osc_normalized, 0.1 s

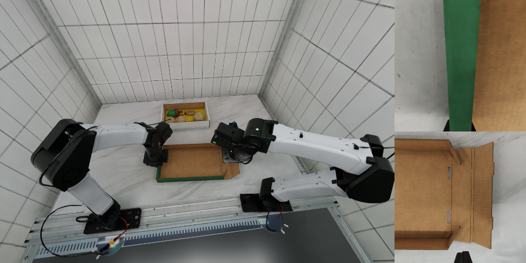R 152 -176 146, 42 -4 -91, -5 -100 2, 0. L 214 138 21, 2 0 -100, -6 -100 0, 8. Camera -164 -1 675, 66 -7 -75, -11 -99 0

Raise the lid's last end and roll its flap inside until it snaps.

[0.023, -0.015, -0.019, 0.036, 0.045, 0.019, 1.00, 0.000, 0.000, 0.000, 0.000, 0.000, 0.000, 1.00]
